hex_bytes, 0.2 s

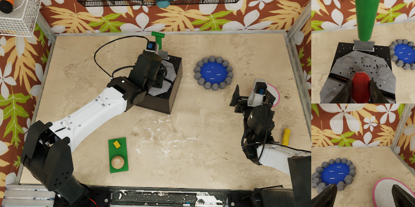R 303 729 369, 17 19 97, 99 -6 -16, 88. L -43 683 435, 18 64 75, 97 -1 -23, 30. Camera 866, -5 91 40, 100 5 0

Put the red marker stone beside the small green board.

93161780C7BC7CB81937F8E48147327B288F83BFFF
